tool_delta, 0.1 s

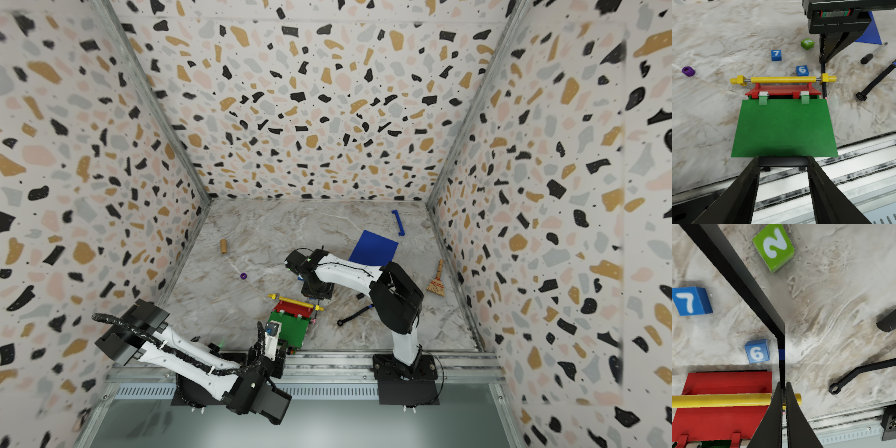R -28 811 345, 5 100 8, 98 -3 -22, 4. L -147 782 182, 19 64 74, 97 -1 -24, 47. Camera 872, 3 76 64, 100 -4 0

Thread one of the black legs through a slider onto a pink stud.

R503491500503500502496 L500501500500500499455
